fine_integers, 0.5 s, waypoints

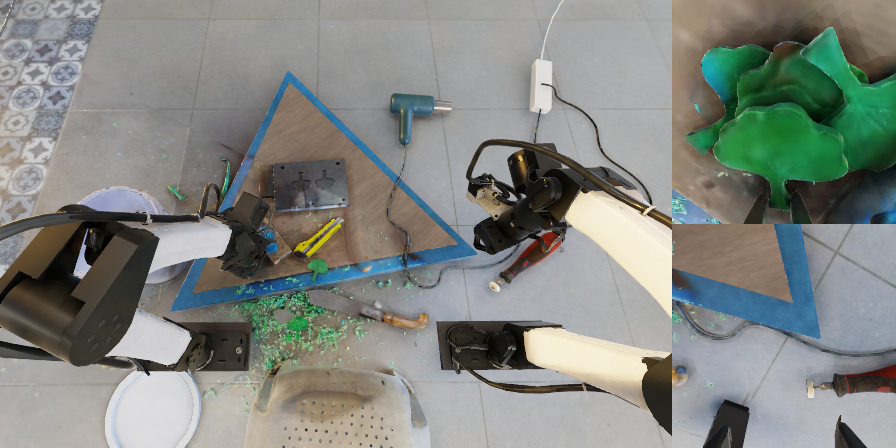R 220 -302 143, -1 0 -100, 44 -90 -1, 51. L 198 225 17, -1 0 -100, 88 -47 -1, 11. Camera 53 28 755, 31 -1 -95, -1 -100 0
21977,-30190,14337,-30581,-7011,171,5054,19762,22504,1721,-26841,-16193,42,1068

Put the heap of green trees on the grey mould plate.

21988,-30190,14377,-30585,-7012,139,5172,20918,22046,4649,-27210,-16418,-504,0
